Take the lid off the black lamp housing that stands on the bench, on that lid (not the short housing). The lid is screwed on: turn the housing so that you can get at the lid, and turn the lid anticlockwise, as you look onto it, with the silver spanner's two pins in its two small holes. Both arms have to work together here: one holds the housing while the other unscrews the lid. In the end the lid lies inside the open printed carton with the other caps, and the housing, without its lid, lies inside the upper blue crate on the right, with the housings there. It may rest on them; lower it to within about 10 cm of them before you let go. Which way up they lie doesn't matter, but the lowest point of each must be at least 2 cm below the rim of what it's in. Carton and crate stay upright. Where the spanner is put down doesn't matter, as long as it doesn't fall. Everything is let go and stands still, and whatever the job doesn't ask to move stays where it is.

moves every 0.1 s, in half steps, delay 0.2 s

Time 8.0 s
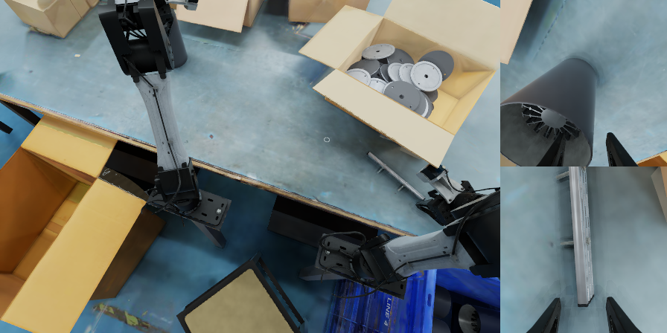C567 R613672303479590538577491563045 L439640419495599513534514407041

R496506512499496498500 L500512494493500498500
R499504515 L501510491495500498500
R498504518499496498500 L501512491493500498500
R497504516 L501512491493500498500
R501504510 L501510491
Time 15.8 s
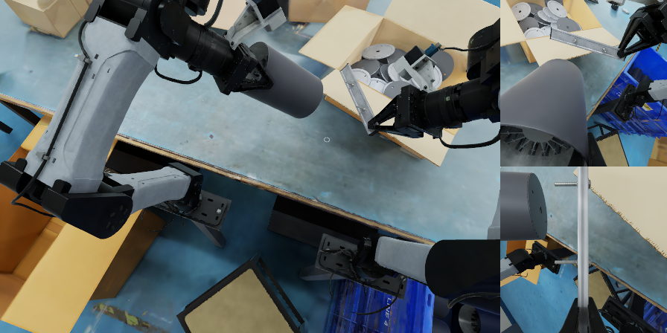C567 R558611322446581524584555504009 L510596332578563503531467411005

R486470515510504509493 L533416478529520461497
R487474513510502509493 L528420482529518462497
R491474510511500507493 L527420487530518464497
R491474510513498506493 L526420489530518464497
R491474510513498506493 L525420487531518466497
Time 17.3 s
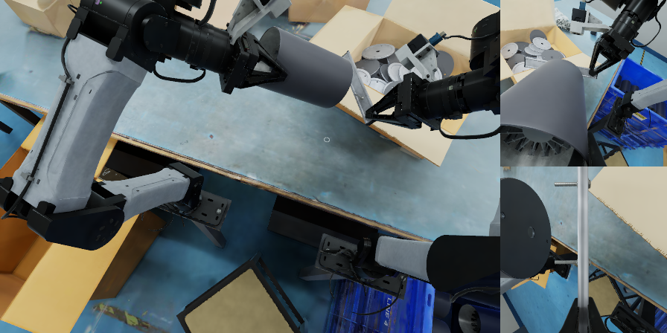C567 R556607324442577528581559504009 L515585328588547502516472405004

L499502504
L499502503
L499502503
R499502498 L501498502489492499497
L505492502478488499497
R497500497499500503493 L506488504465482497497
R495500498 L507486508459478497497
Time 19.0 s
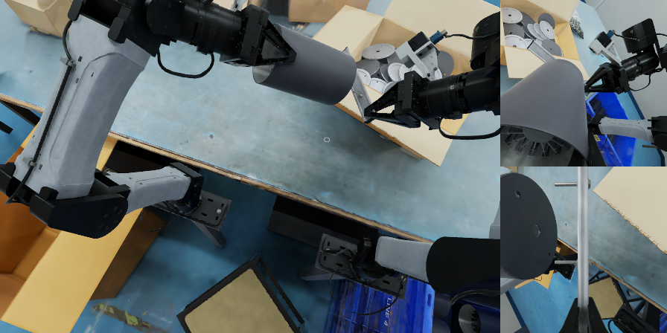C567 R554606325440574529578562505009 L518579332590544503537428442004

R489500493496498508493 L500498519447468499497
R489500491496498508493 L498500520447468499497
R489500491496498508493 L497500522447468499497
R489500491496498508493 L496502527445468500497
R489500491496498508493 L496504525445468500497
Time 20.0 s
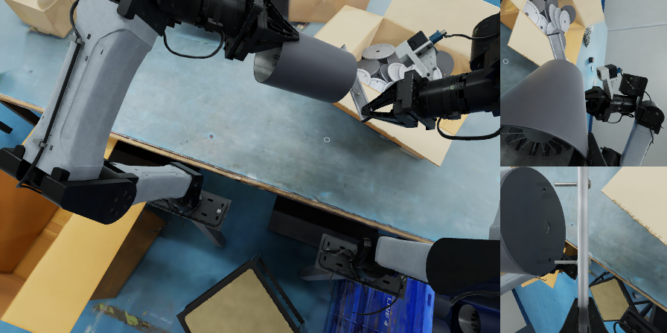C567 R553605324436571529575565506009 L519577339590544507544410496004

R492502494495498504493 L496510499480490503497
R494502496495498504493 L496510499482492502497
R494502496495498504493 L496510499484492503497
R494502496 L496510499484492503497
R495504498 L496510499488494502497
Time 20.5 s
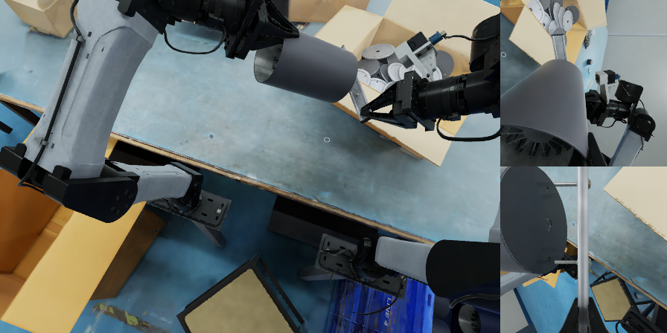C567 R552604324435571529575566506009 L519576340590543508543410505004

R497504499 L496510499491496503497
L496510499492496503497
L496510499495498504497
R501504502 L497510499
R501504502 L497508499
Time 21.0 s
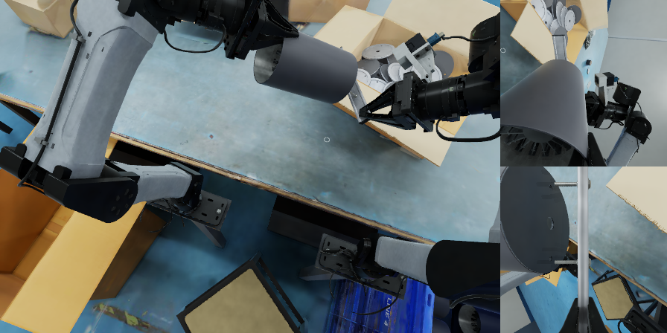C567 R551604323434570528574567505009 L519577340590544508543410511004

L498506501
L498504501
hold
hold
hold
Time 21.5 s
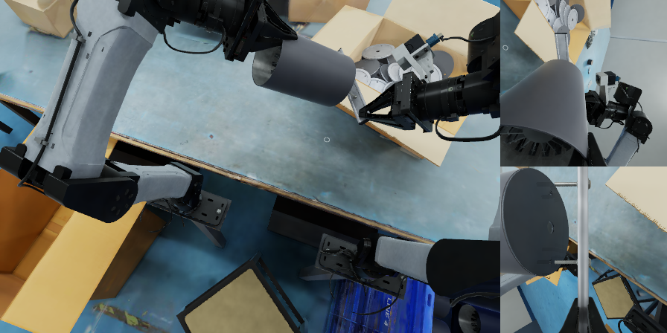C567 R551605323434570527574567505009 L518577339589545507544411512004

hold
hold
R496498501
R489494499504498501493
R485492499
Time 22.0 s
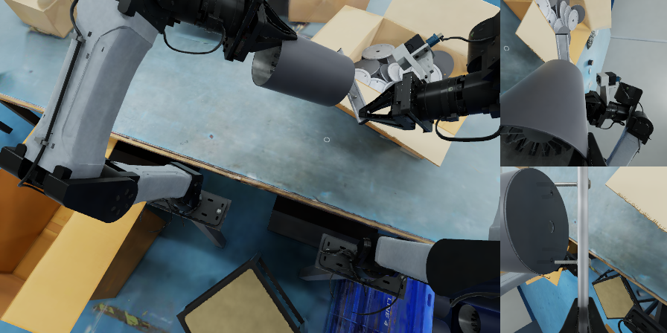C567 R551605323434570527574567505009 L518578340589545508544411512004

R487492498504496501493
R489490498506496500493
R490492497506498500493
R490492497506500500493
R490494497506500500493
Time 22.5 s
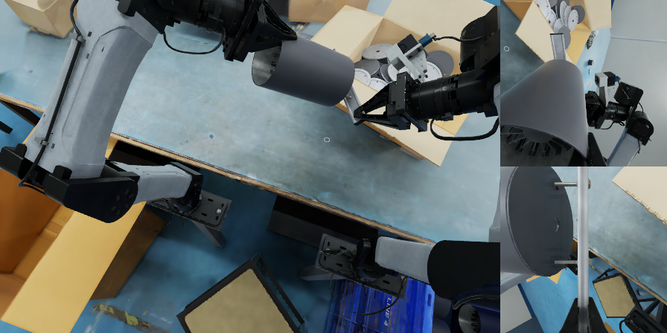C567 R549605323433570525573568506009 L518578340589545508544411512004

R492494494506500500493
R492492494508500499493
R492492494508500499493
R492492496508500499493
R494492496506500500493
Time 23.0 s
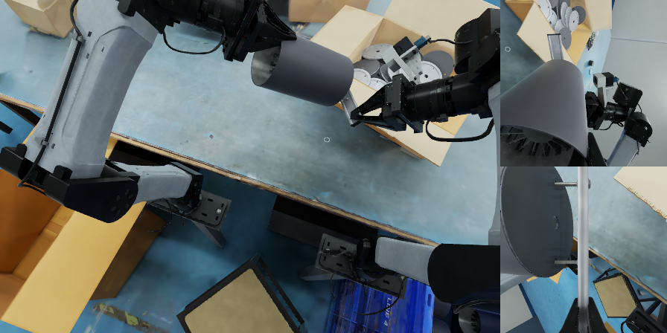C567 R548606323433570525573568507009 L518578340589545508544411512004

R492494496
R492494496
R492492494505502496493
R492492494504504494493
R494490496504504486493
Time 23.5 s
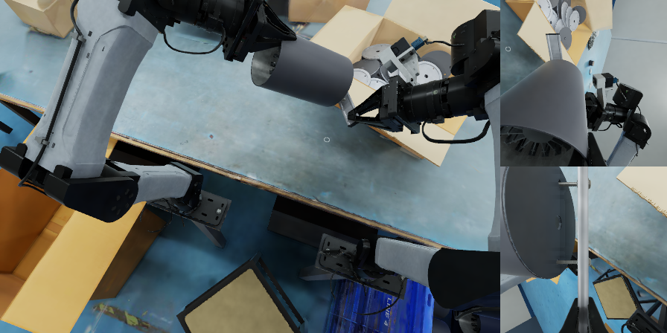C567 R547606323433569525573568507009 L518578340589546508545411512004

R499492496506506479493
R506490498506506468493
R510484499507506459493 L503494501
R513484500508506468493 L503494501
R517488501505508477493 L503494501
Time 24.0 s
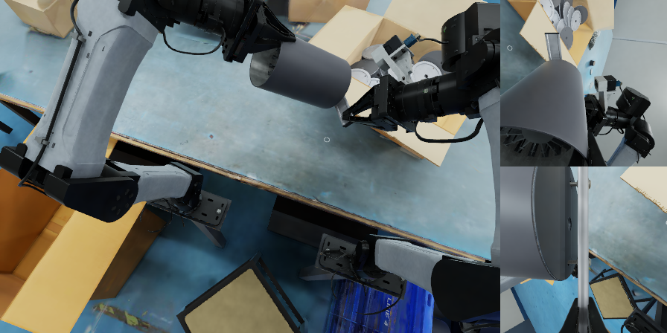C567 R544605322439575526579560509009 L518578340588546508545412513005

R517492501504508486493 L502496499
R515492501504508488493 L502496499
R515492499505506490493
R515492499503506490493
R513492500504504492493
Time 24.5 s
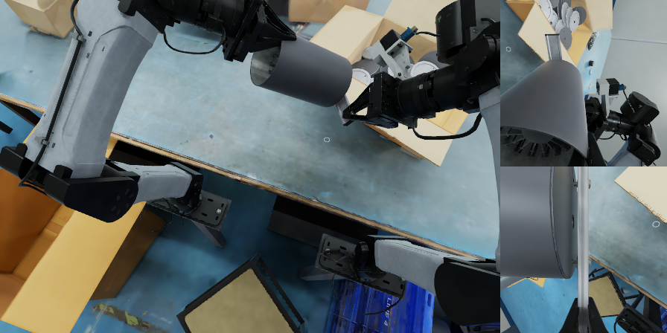C567 R544605323445579527583555509009 L518578340589546508545411512004

R508494499504504494493
R504496499
L499504498
L497504499
L498506501
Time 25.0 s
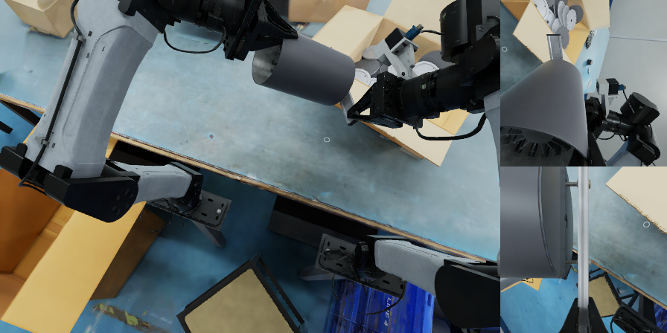C567 R546604322449581530586551507009 L519577340590544507543410511004

R497500503 L496506501
R497500503 L498506501
L498506501
L498506501
L497506503
R499502503505502502493 L497506503494496502497
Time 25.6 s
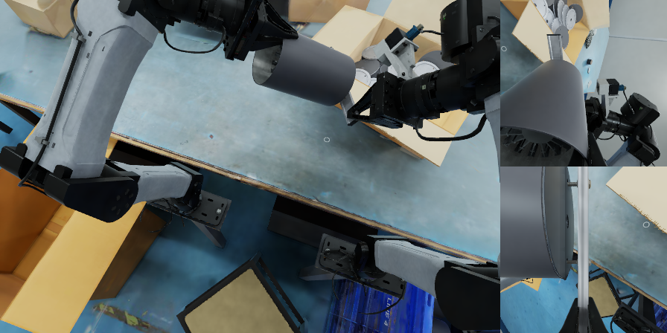C567 R546604322449581530586551507009 L519577340590544507543410511004

R496506501510504503493 L498506505492494501497
R492512501522512503493 L496506508481490500497
R488514502530516502493 L497506510472486499497
R487516506537520502493 L496506514465482497497
R488512515541524503493 L496502520465480495497
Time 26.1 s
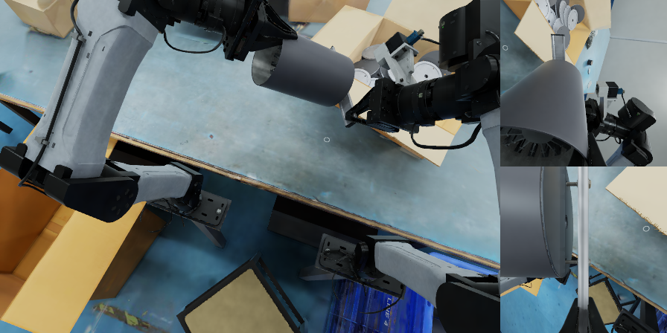C567 R545606321450578538586551508009 L518578339589545507544412516004

R491512522544526504493 L498502526465478495497
R493512528544528504493 L501502527465480495497
R496512531542528507493 L501502527466480495497
R495510535542530507493 L499502528466480495497
R498508539542530507493 L498500526466478495497
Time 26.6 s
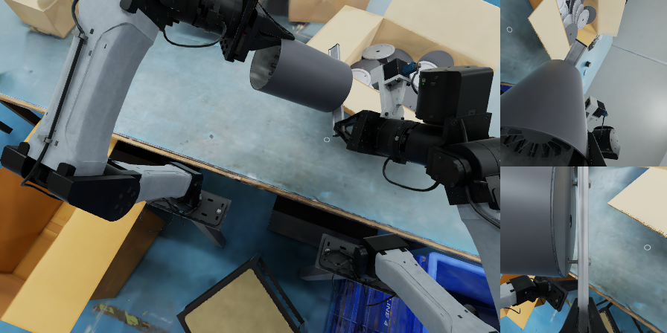C567 R541612320454563563586550513009 L517579341588546507540417540004

R500506538542532505493 L500500523468480494497
R505498534531526504493 L501498521475484494497
R507494533529526505493 L500498519477486493497
R508492531529524505493 L500498519478488493497
R507496532531524504493 L502502518477488493497
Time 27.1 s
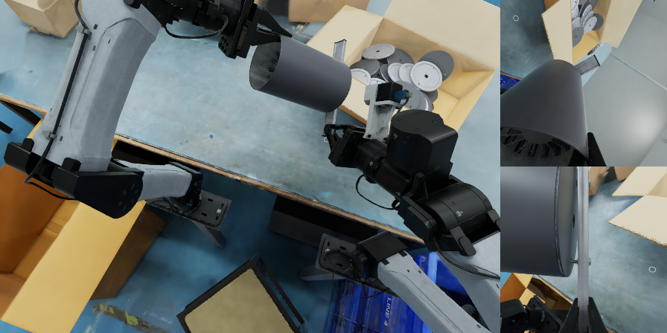C567 R539615323460546579586550514009 L516580343588547509534425556004

R509494527524522502493 L503502514479492494497
R508494525524522502493 L503502514479492494497
R508490525527522504493 L503500514478490493497
R510488522522518503493 L503500509481492494497
R510486518516514503493 L503498508485496494497
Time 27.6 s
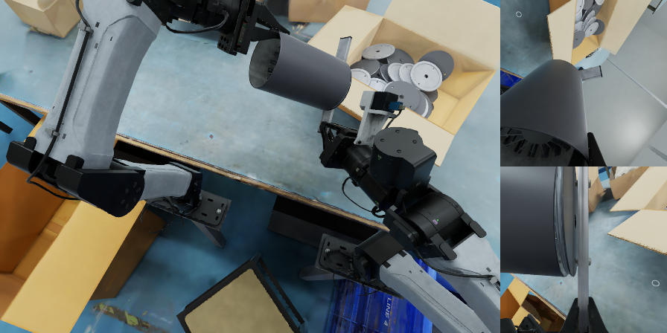C567 R537617326466534588586548514009 L516581345587547511530430565004

R511482515511512502493 L504498507489498493497
R510484511510510503493 L504498505490498495497
R510486511509508501493 L505500502490500495497
R510488509507508502493 L504500501490500495497
R507488508507508502493 L504502501490500497497
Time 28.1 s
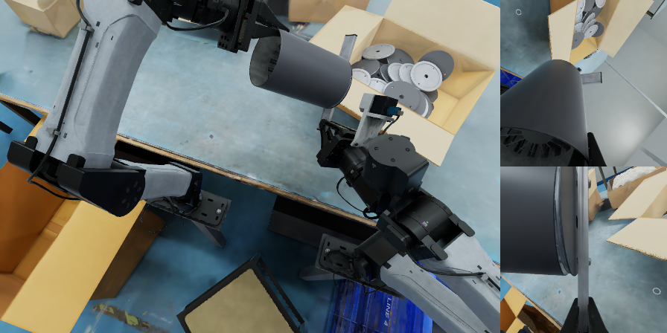C567 R538617327469530590586548514009 L516580346588547512528431567004

R506490506504506501493 L504502499492502496497
R504492505 L501504497493502498497
R501494504 L501504496
R501496502 L500504494
L500504494
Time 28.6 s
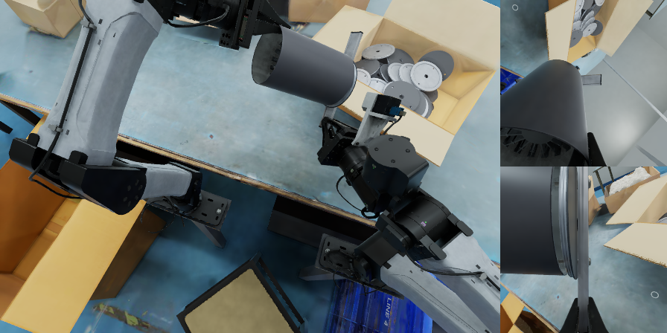C567 R539616328472528592587548512009 L516580347589545511526432569004

L498506494
L498506494
R524510490493502498493 L496524493496500512497
R548522479484506497493 L494540494495498523497
R572530476471510495493 L488560496493498534497
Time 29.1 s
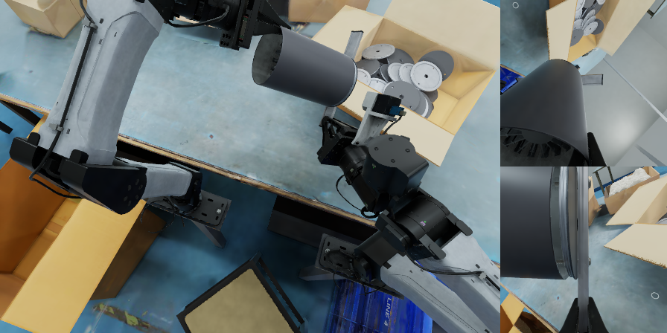C567 R539616328472528592587548512009 L516580346589545510526434570004

R580530473462510494493 L483574499494496544497
R557520474465504495493 L481564500496496539497
R540510495463496496493 L477560501499496540497
R531506517456492496493 L475558500502496542497
R529500528459494497493 L475556502501498540497
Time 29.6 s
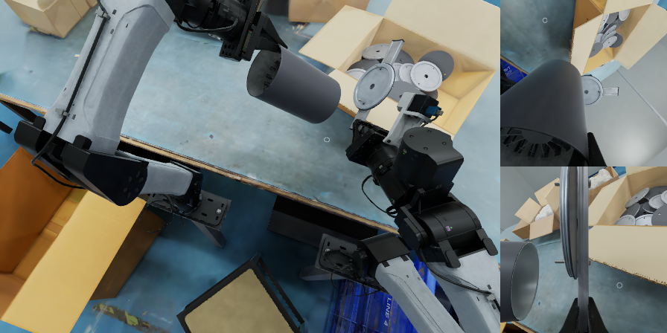C567 R556618327487541590588547491009 L515590346580560506537444574004

R526494538465492501493 L474556505500498542497
R522494539469488502493 L473556509500498542497
R526488546470488504493 L473558509500498542497
R515486533478488503493 L475542506503498535497
R513494533480486505493 L473540509503498535497
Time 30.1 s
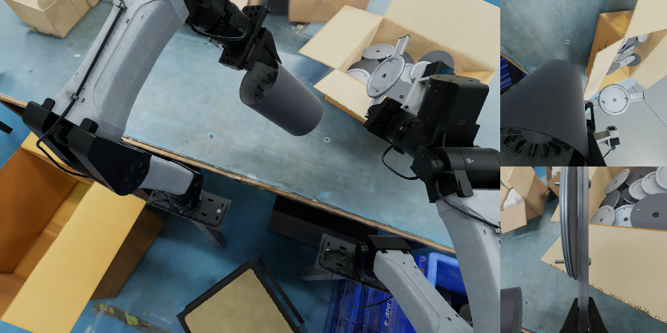C567 R567618339492563577587542474009 L514601347566575503547455576004

R519502536479488507493 L473546509502500537497
R531504553475490506493 L475558513498500543497
R519504538479490507493 L474548511500500538497
R516508535481488506493 L473548513501500540497
R518512534479488507493 L470548517503500541497
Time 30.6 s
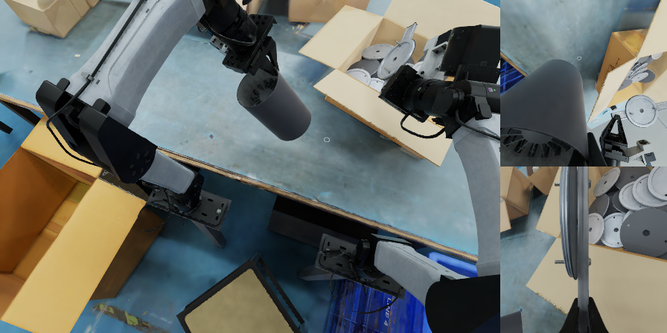C567 R575618351491573568586540469009 L514608349555583501553464577004

R529516549475490508493 L471556520501500546497
R520516535480490509493 L470546519502500542497
R518522528480490509493 L469546521503500541497
R518524528477488508493 L470544523506500542497
R527528543475488508493 L471548527505500547497
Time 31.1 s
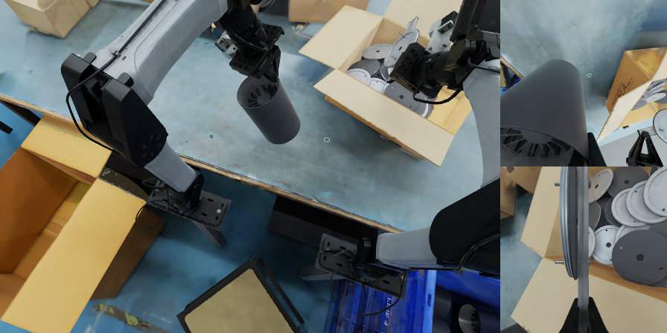C567 R582622361489580559586537465009 L514617353542591499558474577004

R519526530479490507493 L469540521506500542497
R517536519475490506493 L466542524505498545497
R518540515472488503493 L462542526505498547497
R527544531468488500493 L463552527505498551497
R522542516473492501493 L460542520505500545497
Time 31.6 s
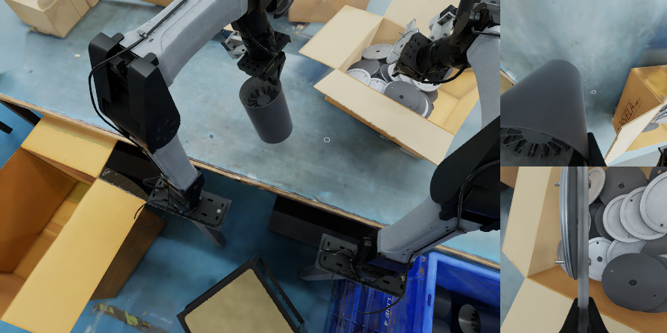C567 R590627373488586550587533464009 L515626359529596499561482577004

R517546501470492498493 L458538519505500547497
R514544491468492494493 L454536520506500549497
R509530490473492494493 L453528512503500546497
R506530485475492496493 L453522503503502539497
R498528475476494498493 L450512496505502532497
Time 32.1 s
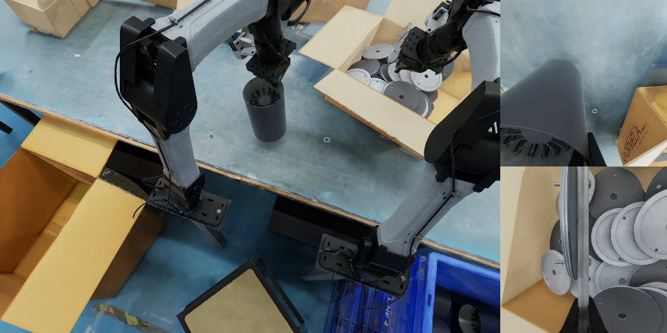C567 R596634381492591540590524463009 L517635364516599499563490577004

R488518479474492486493 L451508491504502530497
R481510481471490472493 L449514488502502531497
R469506483470488462493 L446520485500502532497
R465506478468488456493 L445522481500504532497
R480510471470492468493 L445516483500504532497
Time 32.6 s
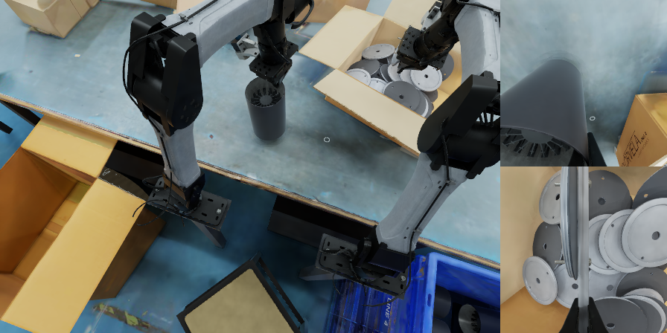C567 R597636382502594533592511464009 L517637366515599501562489578004

R493512468470496468493 L447514482502504531497
R498514469469498466493 L448512484502504531497
R498512469472498467493 L447514482502504531497
R490512472471496465493 L445512483500502530497
R486510471471496464493 L445510483501502529497
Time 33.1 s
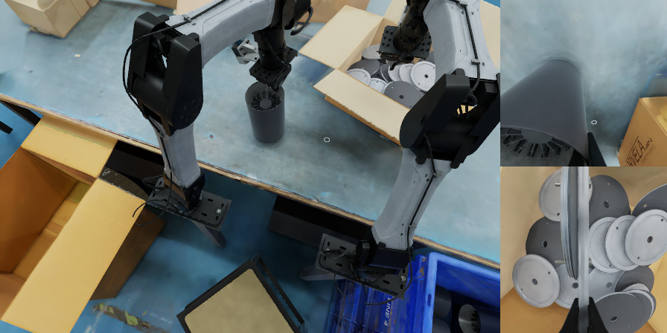C567 R593635384522594526594487469009 L517640366515599501562490578004

R493510473471498464493 L445508483501502529497
R500510470475500475493 L445506483502502531497
R507508466480502484493 L445504483502504531497
R511506463482504491493 L445504483500504532497
R509504465483504493493 L445504483500504532497
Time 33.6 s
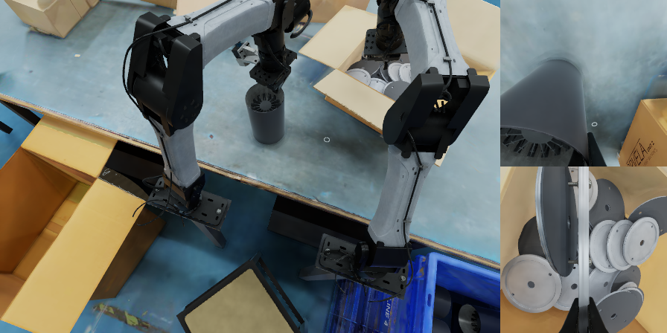C567 R589636385537590521591468475009 L517642366515599501562490578004

R505506466484504495493 L445504483500504532497
R505506465484504497493 L445502483502504531497
R502506470485504499493 L445502483500502530497
R500506475487502500493 L446502485499502528497
R501506483491502499493 L449502486498500524497
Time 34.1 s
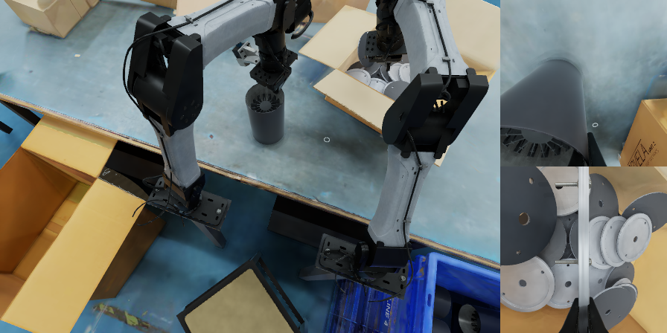C567 R590636382541590517590464475009 L517642366513599501563491577005

R499508490494500500493 L461498490500500519497
R499508496 L475494494500500513497
R499506498 L485492499502500506497
R498506501 L494494500
R498504501 L498494501
